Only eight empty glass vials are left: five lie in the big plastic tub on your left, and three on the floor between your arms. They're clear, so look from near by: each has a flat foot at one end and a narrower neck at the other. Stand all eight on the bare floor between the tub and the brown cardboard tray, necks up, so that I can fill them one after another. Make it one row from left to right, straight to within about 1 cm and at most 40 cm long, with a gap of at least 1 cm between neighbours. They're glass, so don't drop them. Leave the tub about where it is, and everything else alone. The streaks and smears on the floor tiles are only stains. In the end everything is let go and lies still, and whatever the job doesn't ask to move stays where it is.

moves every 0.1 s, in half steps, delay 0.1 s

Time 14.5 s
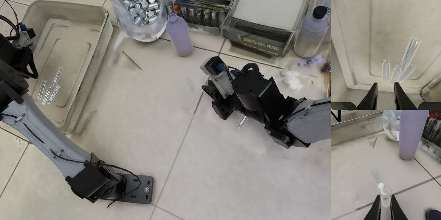C566 R480663322430542558566508574016 L348660341500598480599497486028

R498524502515496492490 L496500498
R498514502509496493490 L496498498
R502512500503498494490 L496498498
R504512500501498494490 L496498498
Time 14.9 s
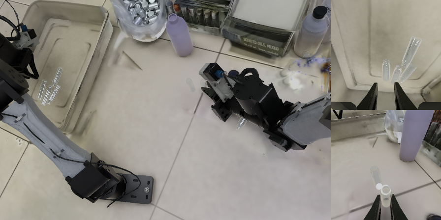C566 R480665323429538560565501576016 L348661341500598480599497485028

R504512500501498494490 L496498498
R504512500501498494490
R502512500501498494490
R502512500
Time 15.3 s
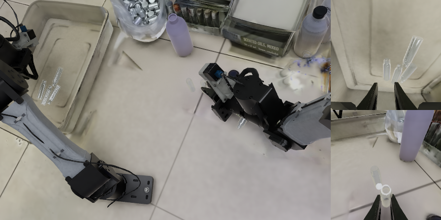C566 R480665323429538560565500576016 L348661340500598480599497486028

R504512500
R502510500
R502510500
R502510500
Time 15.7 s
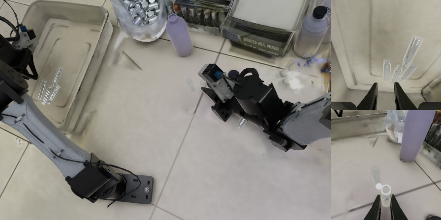C566 R480665323429538560564499577016 L348661340500598480599497486028

R500496502500500500518 L502512504502502502500
R496482504500500502518 L507526507
R498488502500500500513 L512542497
R496480504502500504500 L513548492
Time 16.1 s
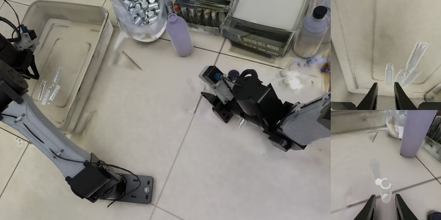C566 R480668322431542559564498577032 L347665342499598481599498485028

R500460502505500507500 L513530492
R504442498505502509500 L511510495
R519424488505502509500 L510498497
R528396483507504511500 L510496499
